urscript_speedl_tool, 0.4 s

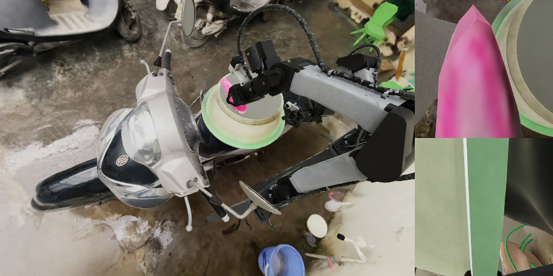R 594 774 552, -97 23 -10, 23 97 -3, 16. L 219 515 426, -18 92 35, 89 0 46, 48. Camera 1621, 21 87 44, 97 -23 0

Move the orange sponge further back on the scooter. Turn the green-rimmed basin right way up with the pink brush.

speedl(in_tool([0.002, -0.184, -0.041, -0.32, 0.08, 0.12]), a=5) # right
rq_move(255) # right
speedl(in_tool([0.000, 0.000, 0.000, 0.00, 0.00, 0.00]), a=5) # left
rq_move(128) # left
